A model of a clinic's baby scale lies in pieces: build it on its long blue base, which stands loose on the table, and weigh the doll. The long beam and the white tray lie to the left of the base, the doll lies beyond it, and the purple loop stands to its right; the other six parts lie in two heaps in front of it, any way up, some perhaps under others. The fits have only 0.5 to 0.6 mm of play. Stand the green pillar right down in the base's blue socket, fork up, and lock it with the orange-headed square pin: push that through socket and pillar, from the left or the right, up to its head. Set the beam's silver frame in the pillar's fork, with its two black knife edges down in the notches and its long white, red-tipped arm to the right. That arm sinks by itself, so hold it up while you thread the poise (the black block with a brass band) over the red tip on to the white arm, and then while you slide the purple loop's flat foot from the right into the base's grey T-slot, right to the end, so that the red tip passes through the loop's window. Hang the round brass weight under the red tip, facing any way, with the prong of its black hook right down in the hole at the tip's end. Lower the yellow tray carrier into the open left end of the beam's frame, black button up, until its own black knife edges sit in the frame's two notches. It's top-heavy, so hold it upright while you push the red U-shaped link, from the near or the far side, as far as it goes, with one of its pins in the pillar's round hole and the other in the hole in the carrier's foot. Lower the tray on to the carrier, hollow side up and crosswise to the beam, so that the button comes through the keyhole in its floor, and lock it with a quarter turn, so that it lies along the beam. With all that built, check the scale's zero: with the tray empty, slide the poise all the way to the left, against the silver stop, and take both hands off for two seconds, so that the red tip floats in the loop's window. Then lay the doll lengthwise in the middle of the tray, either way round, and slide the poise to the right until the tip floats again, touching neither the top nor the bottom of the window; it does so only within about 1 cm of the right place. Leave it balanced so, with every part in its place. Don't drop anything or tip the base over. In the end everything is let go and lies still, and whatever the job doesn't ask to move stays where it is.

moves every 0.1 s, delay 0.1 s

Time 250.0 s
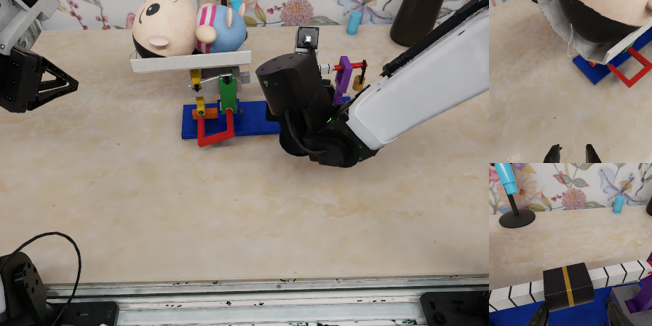C551 R522594376508526596600499491047 L437571348542565563584498446021

R496497502
R495498502
R496498502
R496498502
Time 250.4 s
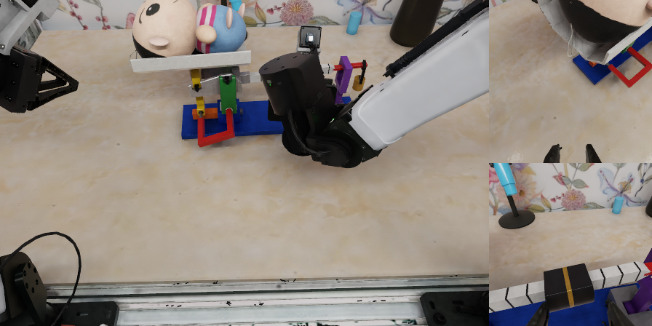C551 R521594376508525596600500492047 L437571348542565563584498446021

R497499502
R498499501
R498499501
hold
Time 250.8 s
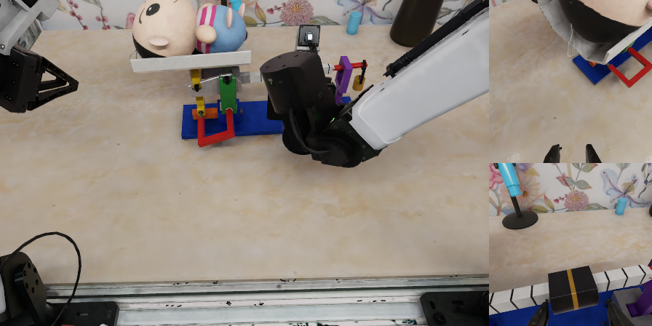C551 R521593376506525597600500494047 L437571348542565563584498446021

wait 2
R504500501
R508499501
R511499501
R511499500
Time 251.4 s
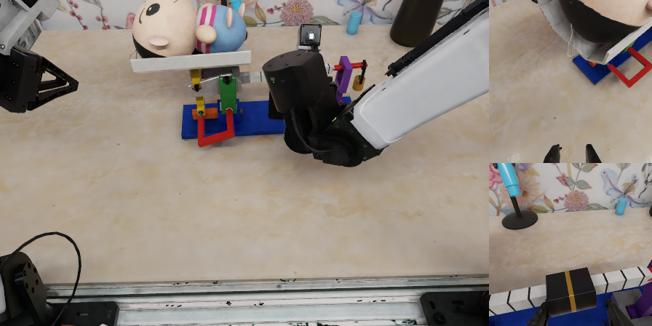C551 R522593377506525597600500494047 L437571348542565563584498446021

R510499499
R509500499
R510500499
R507500500
